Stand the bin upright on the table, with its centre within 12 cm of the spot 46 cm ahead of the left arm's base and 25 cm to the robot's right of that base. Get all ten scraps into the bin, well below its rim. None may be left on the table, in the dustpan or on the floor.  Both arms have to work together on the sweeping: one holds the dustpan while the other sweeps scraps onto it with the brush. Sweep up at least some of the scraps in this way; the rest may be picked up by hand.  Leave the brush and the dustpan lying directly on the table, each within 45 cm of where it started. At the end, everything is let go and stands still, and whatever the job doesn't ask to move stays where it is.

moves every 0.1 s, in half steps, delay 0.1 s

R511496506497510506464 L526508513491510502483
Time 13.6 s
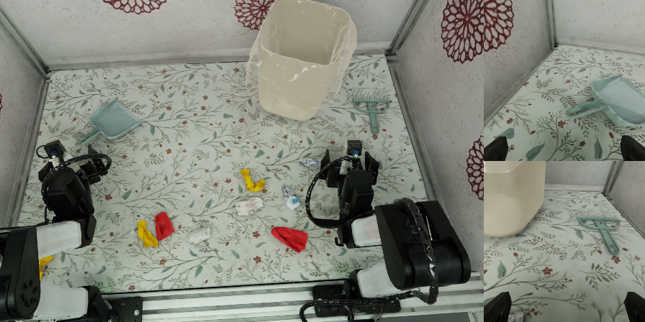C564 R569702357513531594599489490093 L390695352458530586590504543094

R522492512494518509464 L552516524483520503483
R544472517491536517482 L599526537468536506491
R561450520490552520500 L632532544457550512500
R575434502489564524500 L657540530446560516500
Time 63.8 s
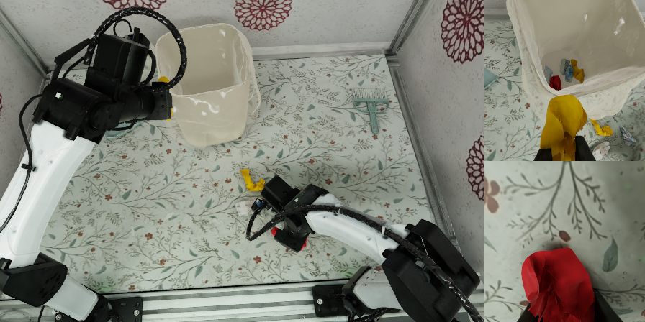C564 R532718304500600500553500585037 L462640359522576561598482488019

R492350511521510520490 L550428644556538517490
R486330520527516530490 L559482650548536513490
R484336521525520531490 L567518649543536510490
R469362547519522526490 L564540624533528506490
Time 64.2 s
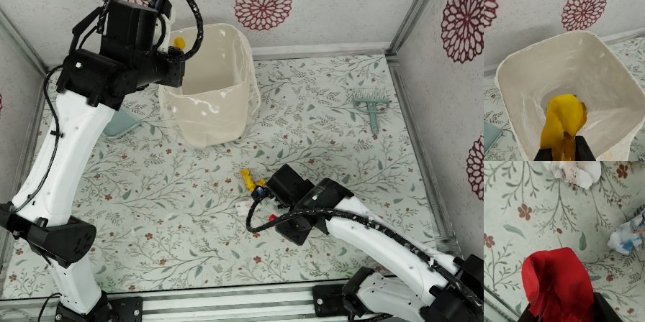C564 R528697307488599512554496584037 L468638379526567570595494470019

R449376572516520523490 L557542605528522501490
R430378597517520526490 L544526576525516497490
R424378608519518528490 L536512556521512496490
R423374613523518531490 L527484540522508494540
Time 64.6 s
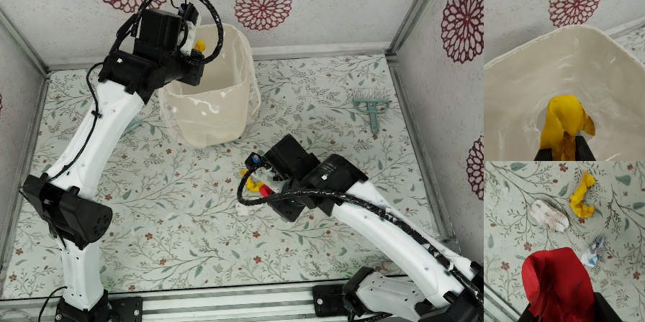C564 R520678319479595524561494579037 L475653391529567568592499462019

R423368615524518533490 L522468533522506494540
R424364620526518536490 L517464526522506494540
R427360624527518538490 L516466521519506496515
R433356628531516541490 L495436505520506494509
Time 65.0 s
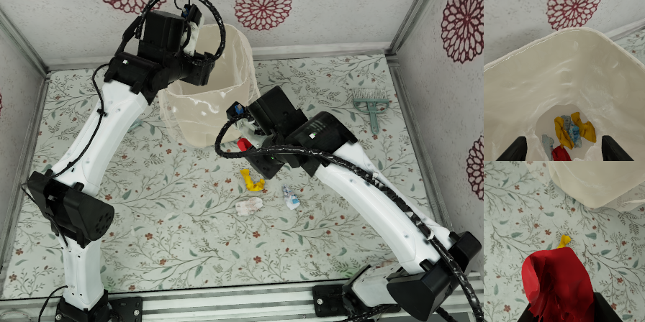C564 R507660338469588537567492574037 L476654393530565569592499461066

R434352630533516541490 L476400489522504492500
R438350633536516544490 L434360451525506488500
R439348635538516546490 L395322412529506487500
R438374641540516546490 L380334391531510488500
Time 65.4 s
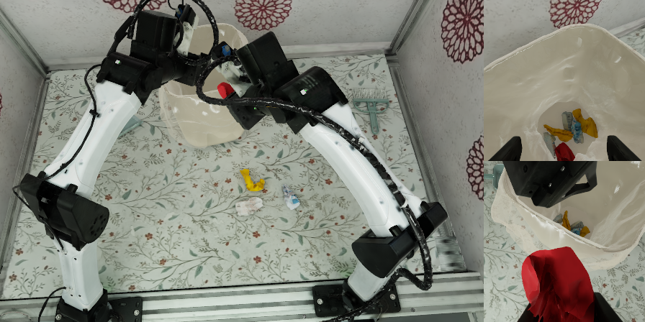C564 R496641359459575552573492568037 L471652390531566569592498461071

R433394648540514546490 L390364393534514490500
R424452642533514541490 L410446438527520495481
R416490639527512538490 L423506489520526500481
R428526610517510530490 L423550538518528501489
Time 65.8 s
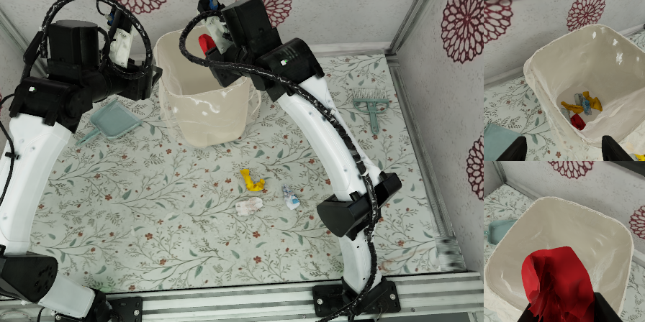C564 R485636381453561564578495563037 L449639373534561572592496460058

R437530592513508525490 L422566558518528503500
R455510563512508521490 L423566561522530502500
R467492545513506519490 L425570559524532503500
R480462529517506520536 L424572546526532501500
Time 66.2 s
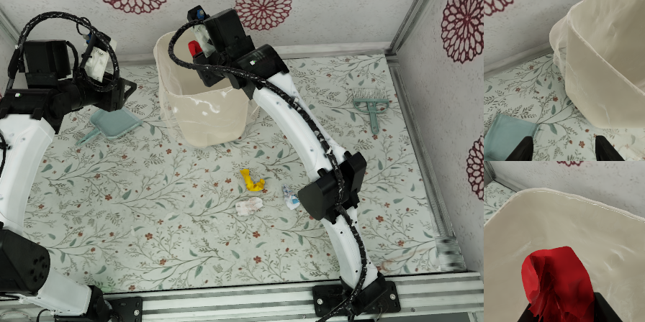C564 R477653393454563563580499561037 L432657377537564567589494456052

R486442522519504520536 L421570538529532499500
R489438516517504518530 L420566525533530498500
R491434513517504518500 L417562519537530497500
R506406489517506518500 L414558504542528496500
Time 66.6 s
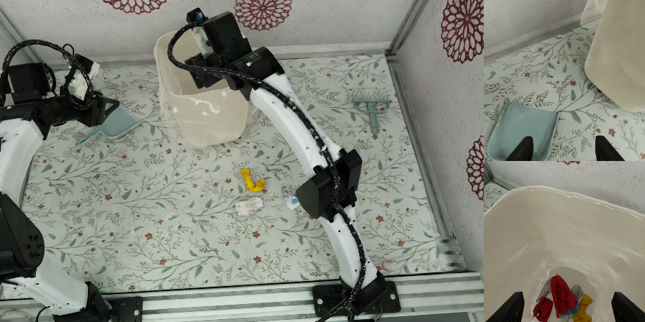C564 R476655394453562563580499560072 L415677379544563564586492450052

R523380468517506516500 L409552497544528496500
R559346416516508513500 L410550491546528495500
R591308369516508513500 L414548490548528495500
R608328342514506511500 L442548495544526494500
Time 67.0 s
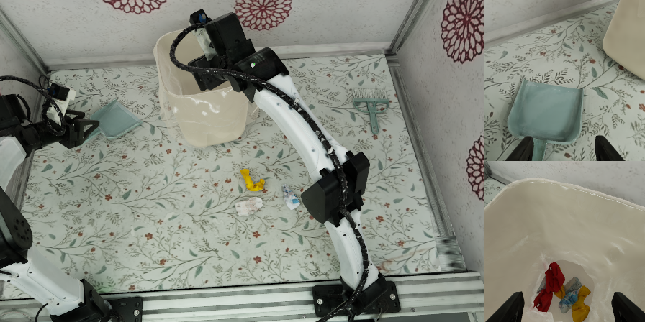C564 R481652388456564562581499559072 L397692375550556566583491445052

R606366343513504509500 L464544499542526496500
R584466374502500500507 L482522507537524499500
R557542407493496493507 L490504510535522499500
R533600435486494487500 L498486512530516502500
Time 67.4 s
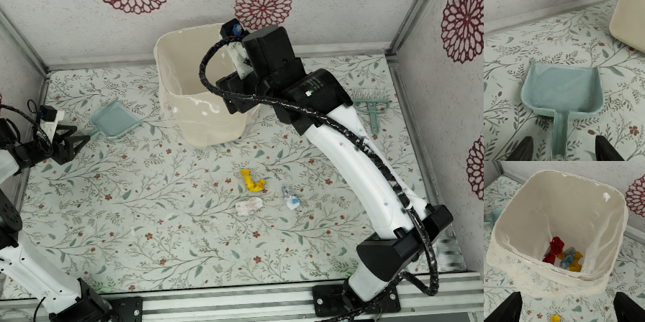C564 R498638363457565563581498559077 L389704372556547568580492440052

R518612448488490489500 L498476512526512501500
R511598453495486495500 L498474512522510502500
R509582453500484500500 L500478510518510501500
R506572456503482505500 L500480508516508501500
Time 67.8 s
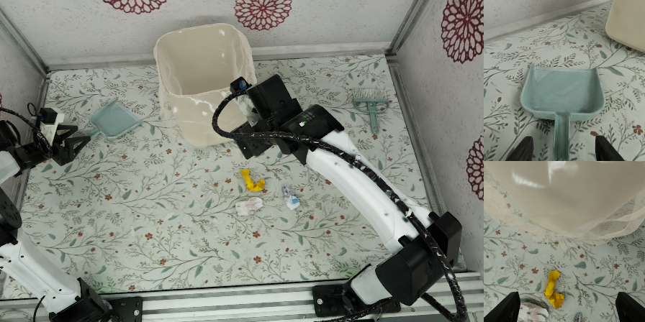C564 R506668351467582547578496562078 L389704373558544569578495437052

R502574458503480507500 L500480508516508501500
R489584473502480509500 L500480508516508501500
R478590490500480508500 L500480508516508501500
R468580510504482511500 L500480508516508501500
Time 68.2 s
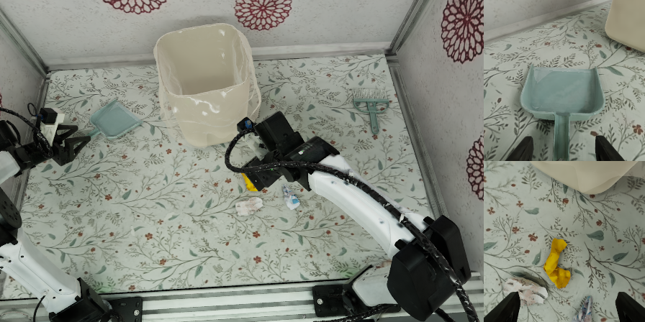C564 R511689341469588536573497568078 L389704373558544569578496437052

R461576523504484511500 L500480508515508499500
R463556525506488513500 L500480508515508499500
R466534526508490514500 L498482508512506500500
R468502526511494514500 L498484510512506500500
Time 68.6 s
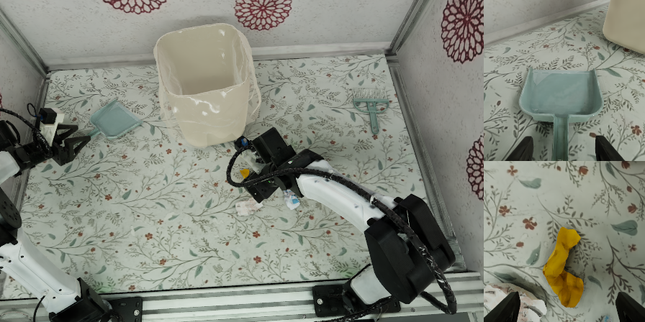C564 R510706340469591529569500573078 L390704372559543569577496436052

R473484525511496514500 L496486509512504500500
R477478522510498514500 L496486509512504500500
R480480517508498512500 L496486509510504502500
R483482515506498511500 L498488508508504500500
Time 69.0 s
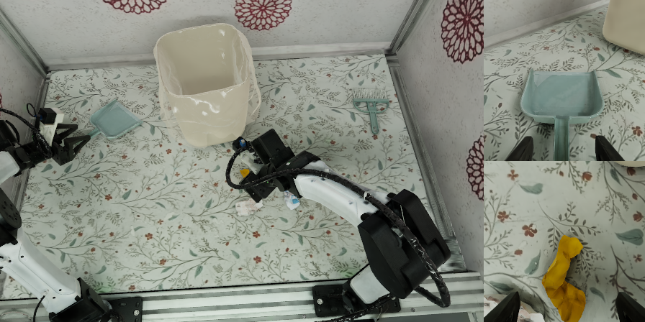C564 R508707341467589531567500574078 L389703373559542569577498436052

R485482513506498509500 L499490506508504500500
R485482513506498509500 L499488506508504500500
R485482513506498509500 L499490506508504500500
R485484513506500509500 L499490506508504500500
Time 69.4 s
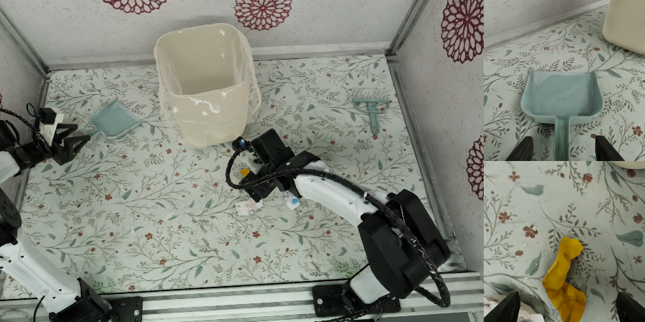C564 R508707341466589531567499574078 L389703373559542569577498436052

R485484513506500509500 L499488506508504500500
R485484513506500509500 L499490506508504500500
R485484513506500509500 L499490506508504500500
R485484513506500509500 L499488506508504500500
R488484512504500509500 L499488506508504500500
R488484512504500509500 L499490506508504500500
R488484512504500509500 L499490506508504500500
R486484511504500509500 L499488506508504500500
R488484512504500509500 L499488506508504500500
R488484512504500509500 L499490506508504500500
R488484512504500509500 L499490506508504500500
R486484511504500509500 L499488506508504500500
R486484511504500509500 L499490506508504500500
R488484512504500509500 L499490506508504500500
R488484512504500509500 L499488506508504500500
R488484512504500509500 L499490506508504500500
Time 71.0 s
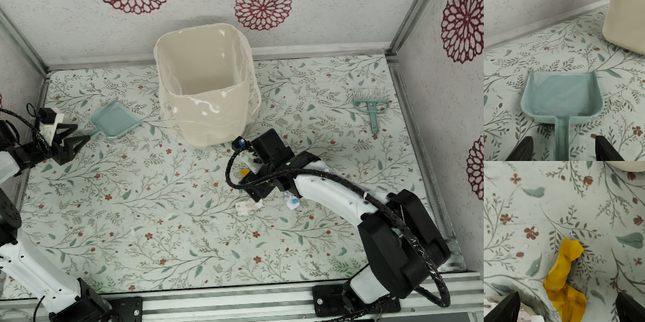C564 R507707341466589531567500575078 L389703373559542569577498436052

R488484510505500507500 L499490506508504500500
R488486510505500507500 L499490506508504500500
R488486510505500507500 L499490506508504500500
R489506514505500507500 L499490506508504500500
R489528516505500507500 L499490506508504502500
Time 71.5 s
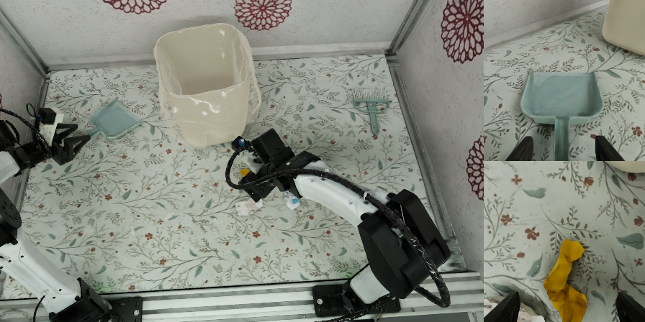C564 R507707341465589531567500575078 L389703373560541569576498435052

R487546514505500507500 L497490506506502501500
R487550514505500507500 L497492506
R484534517506500509500 L497492506
R481518523510500510500 L497492506
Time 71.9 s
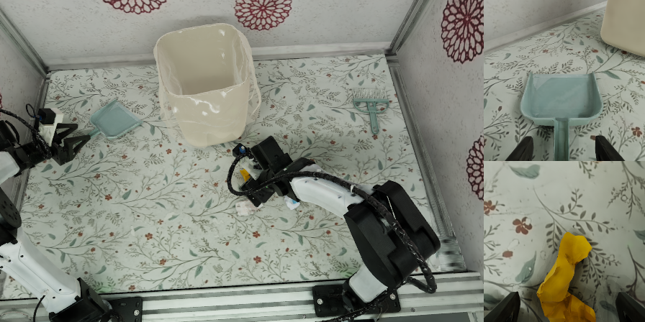C564 R508716341467590529567501575078 L390703373560540569576499435052

R482512521510500510500 L497492506
R487520514507500507500 L497494506
R492520509 L497494506
R500520502 L497494506
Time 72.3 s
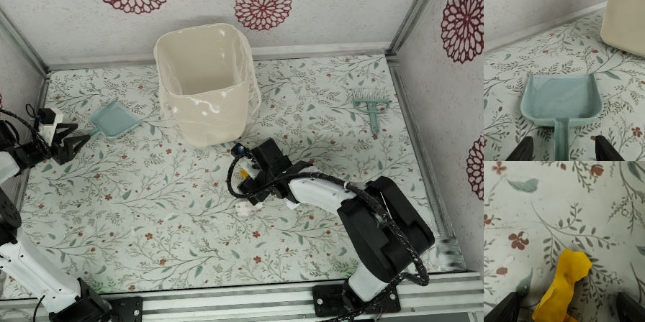C564 R505717343462586533566500575078 L390703373560540569576499435052

R505502497496502497460 L497494506
R507484493496502497460 L497494506
R509484494495502495460 L497494504
R509486496497502495460
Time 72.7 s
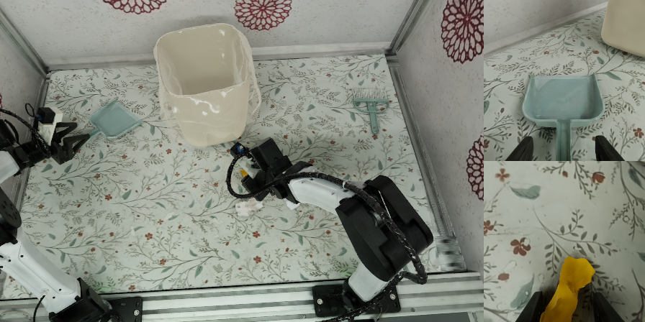C564 R505717343461586533566501575036 L389702373560539569576500435052

R506494499498502498468
R504502501500502498468
R504500501500502498468
R504500501
R504500501
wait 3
R502474500
R502446500
R514378472506500503490
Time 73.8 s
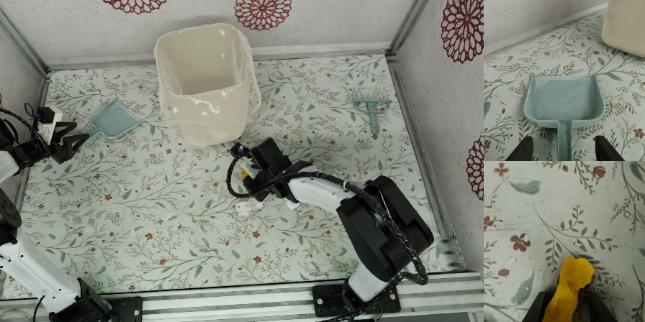C564 R506717343463587532566501575032 L389702374560539570576500435052

R520312451515498509490
R504280466521502516490
R490290488523504519490
R473328523515508515490
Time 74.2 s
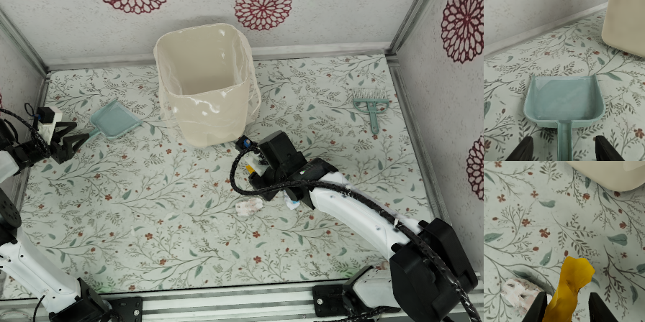C564 R508692338459582539566498575032 L389702374560539570576500435052

R468356541508512514490
R460352559509514516490
R454348571511514518490
R459346578515516519490
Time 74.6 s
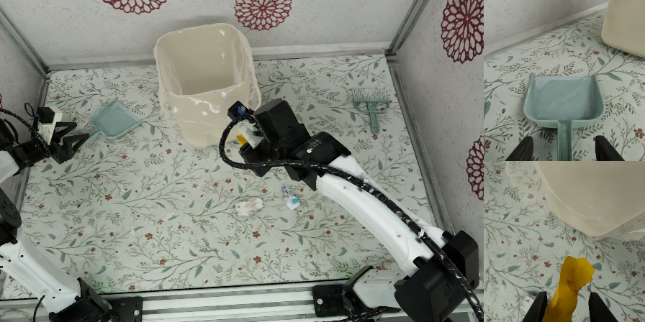C564 R502667345454576546569497573032 L389702374560539570576500435052

R462344582516518521490
R467348585518518524490
R473352588518518524490
R465388609518518524490
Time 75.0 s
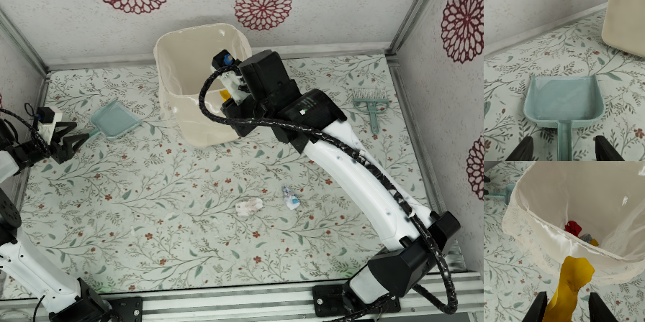C564 R493643358450567556573497568032 L389702374560539570576500435052

R453422625518518522490
R436488640513516519490
R428534649511516516490
R438556629510512514490
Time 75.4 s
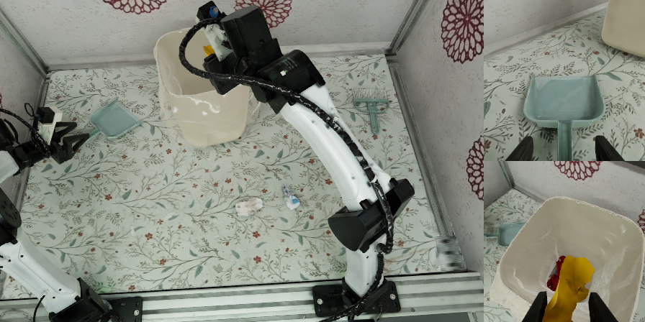C564 R483637377450559563577499563032 L389702374560539570576500435052

R448546610513510515490
R464508579517508518490
R474472562521506518490
R486446542521506518540
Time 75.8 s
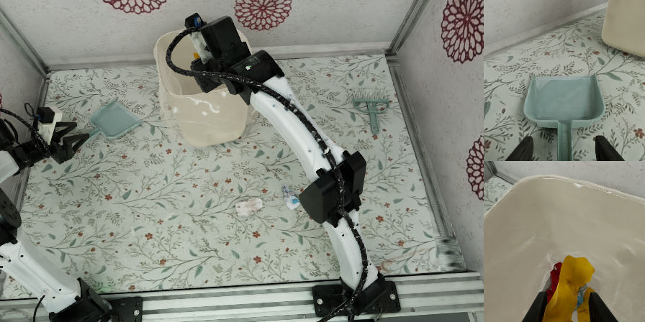C564 R475656391453564561579499561032 L389702374560539570576500435052

R492438533521504518540
R495442526517504516532
R497448524515504515500
R498450522515504515500
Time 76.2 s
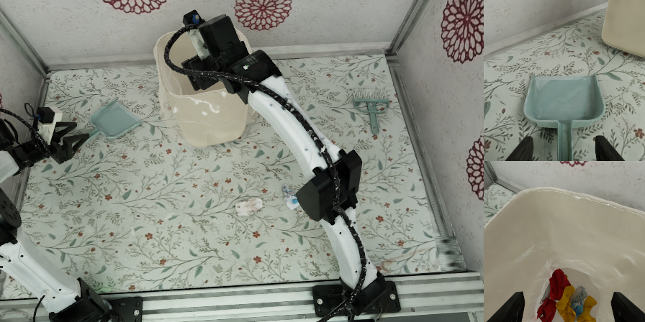C564 R474655393452561563580499561071 L389702374560539570576500435052

R498454522513504515500
R498456520514504513500
R500456520512504512500
R500458520512504512500
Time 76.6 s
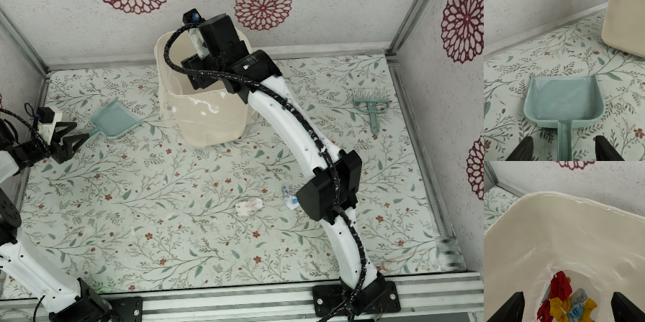C564 R474654393452560564580499561071 L389702374560539570576500435052

R517424509515504515500
R535396497517506516500
R577354472519510520500
R613312442522514523500
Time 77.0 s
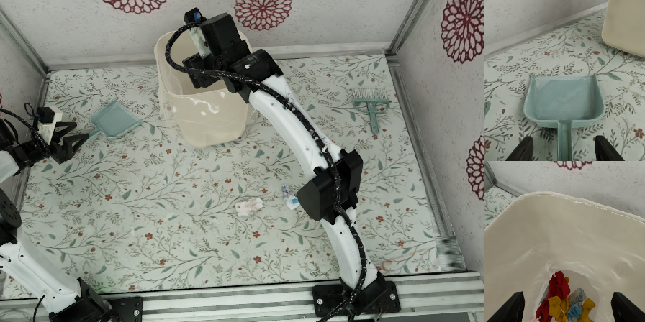C564 R476654393453560564580499560071 L389702374560539570576500435052

R638316429524520523500
R642342430526522523500
R635418475521522518481
R629474529518522514481
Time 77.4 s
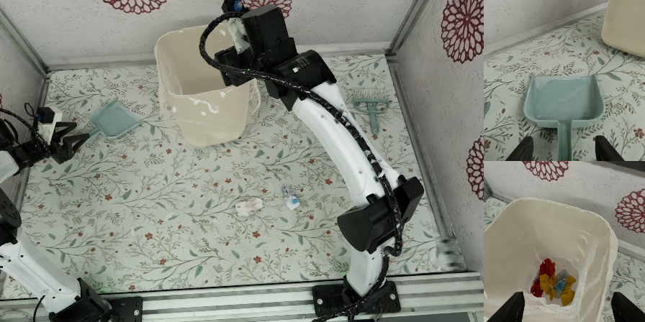C564 R497636382456556571585500552066 L389702374560539569576500435052

R624518573514522511490
R620534586513518509500
R613526577517514507500
R608516572523510508500
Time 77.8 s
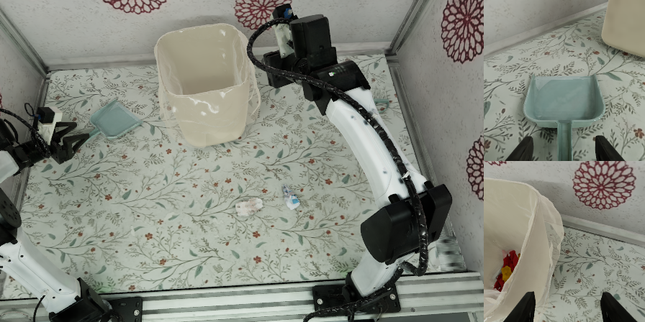C564 R521648390469560574593502538052 L389702374560539569576500435052

R610526562521508506500
R615530557522508504500
R617528547522508504500
R618528541522508502500
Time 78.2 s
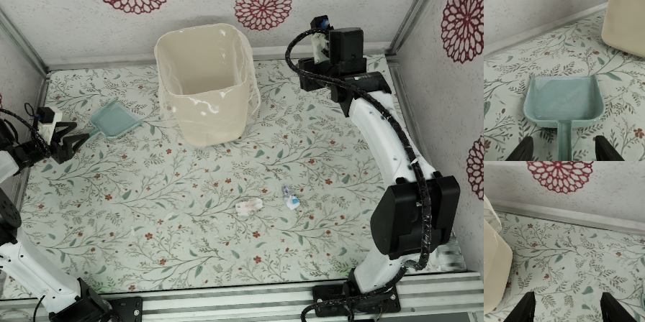C564 R543662397477561576596502528052 L389702374560539569576500435052

R620530531522508502500
R623528526522508500500
R625528518522508500500
R626526512522508500500
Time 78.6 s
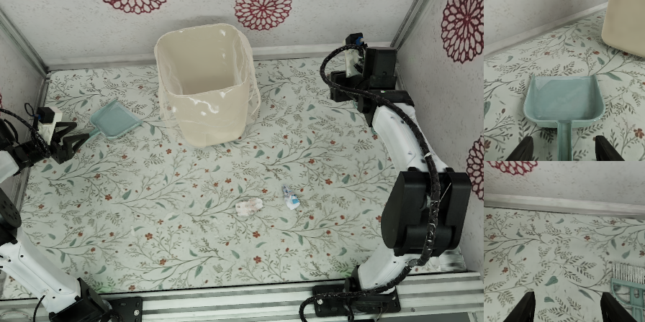C564 R565675397484562577598502518052 L389702374560539569576500435052

R626528502522508500500
R625530496523508498500
R609542495523510498500
R592554499523512496500
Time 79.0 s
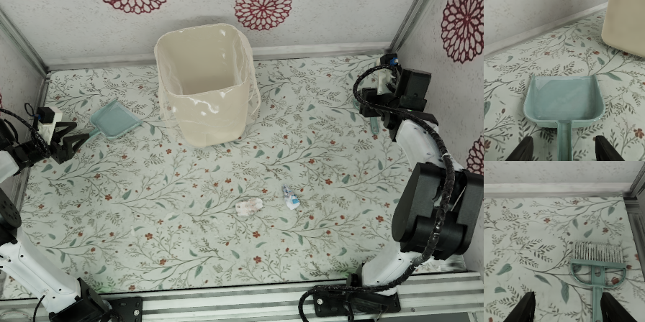C564 R587687393492562578600503508052 L389702374560539569576500435052

R555560509523510496500
R531558518523510496500
R515532525523508494500
R515508529526510493500
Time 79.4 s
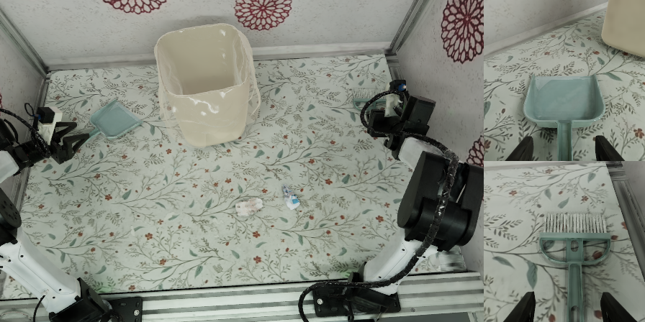C564 R596705389497563578600503501052 L389702374560539569576500435052

R512478531525508495500
R508464532523504496500
R505462529521502498500
R503466525519502498500
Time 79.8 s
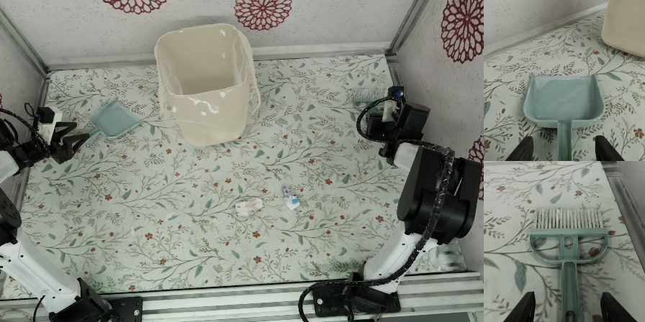C564 R597708390501560580600501498052 L389702374560539569576500435052

R502470523516502499500
R500472520515500499500
R499476518513500498500
R499476518513500498500
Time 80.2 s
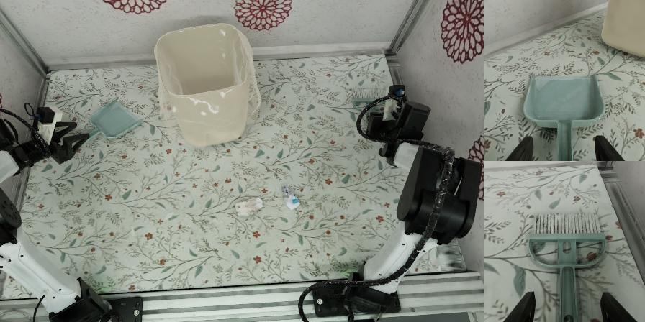C564 R598707390502558581600501497052 L389702374560539569576500435052

R499476518513500498500
R499476518513500498500
R501476518512500500500
R501478516512500500500
R501480515510500500500
R501480515510500500500
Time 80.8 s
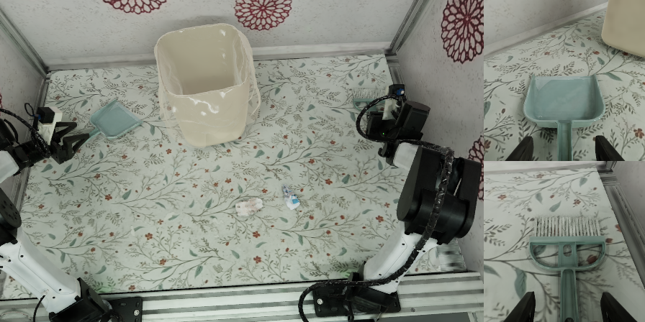C564 R598706391502557582600501497052 L389702374560539569576500435052

R499482514510500500500
R500482512510500500500
R500482512508500500500
R500484512508500500500
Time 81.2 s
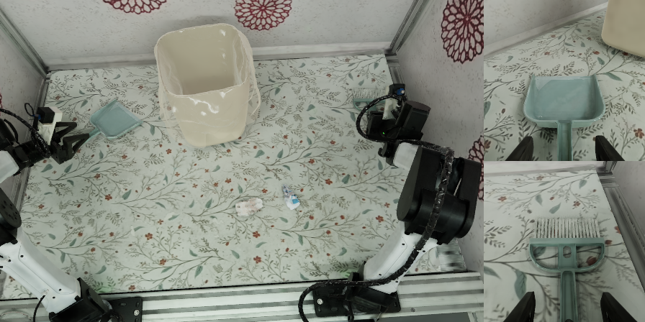C564 R598706391502556583600500497052 L389702374560539569576500435052

R500484512508500500500
R500484512508500500500
R500484512508500502500
R500484512508500500500
R500486510508500500500
R500486510506500499500
R500488510506500501500
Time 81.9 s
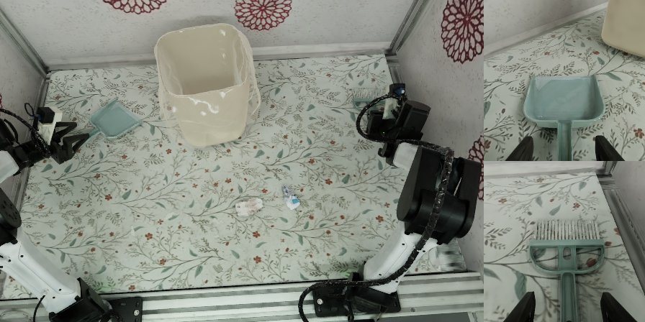C564 R598705391502556583600500497052 L389702374560539569576500435052

R500490508
R500488508
R504510513 L505522505
R507530516 L508544510500498500500
R509544518 L512560512
R509542518506498499500 L514580511
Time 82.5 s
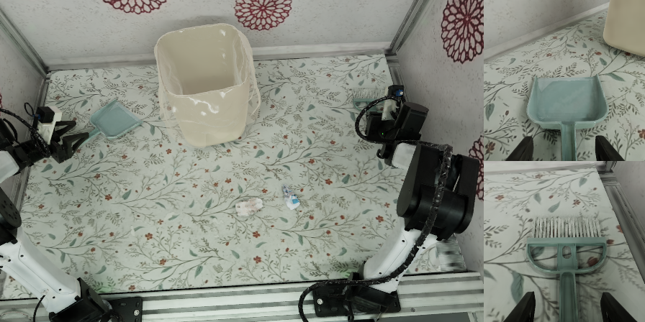C564 R598710392502556583600501497052 L389702375560538571576503435052

R511524518511498498500 L517580507494496497500
R510512520513498498500 L517572507494496497500
R508504520513498498500 L511550504
R505508515508498500500 L507536503
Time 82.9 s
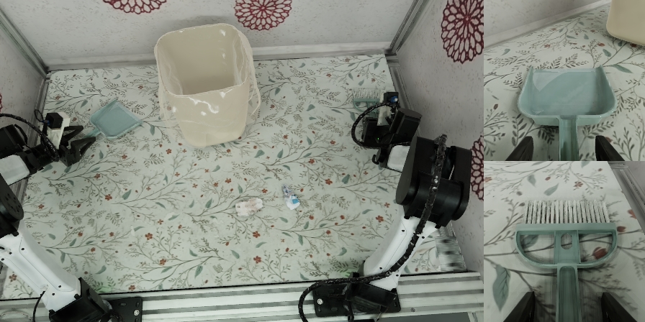C564 R598717393502556583600501497052 L390710376560537571576501435052

R504510511 L506530499494496501500
R505510507 L507532497494496501500
R506498503500500500460 L507532497492496500460
R506486501500500502460 L509534496492496500460
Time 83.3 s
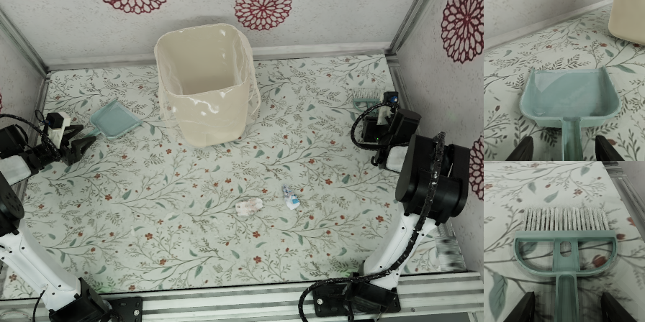C564 R598717395502553585600500497043 L390710376560537571576503435042

R506486501498500500467 L509534496492496498467
R506486501498500500482 L509534496492496498483
R506494501498500500483 L509532496492498498485
R506498501498500502483 L507532495490498498485
